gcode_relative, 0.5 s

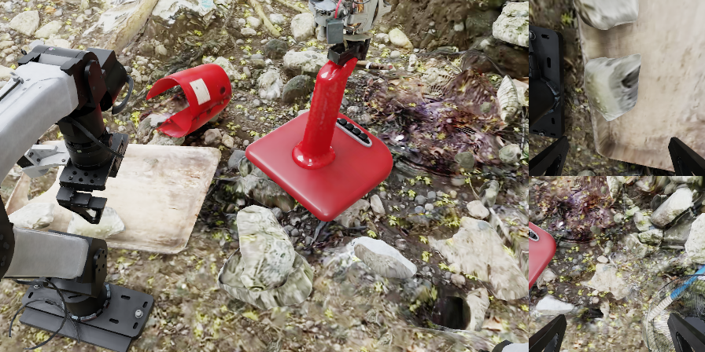R 278 -343 293, 48 2 -88, 1 -100 -1, 95. L 136 320 105, -6 4 -100, 98 18 -5, 93. Camera -262 -64 779, 59 17 -79, 28 -96 0

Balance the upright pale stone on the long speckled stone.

T2 G91 G1 X-9.9 Y15.2 Z-6.3 A0.0 B0.3 C2.2 S93.0
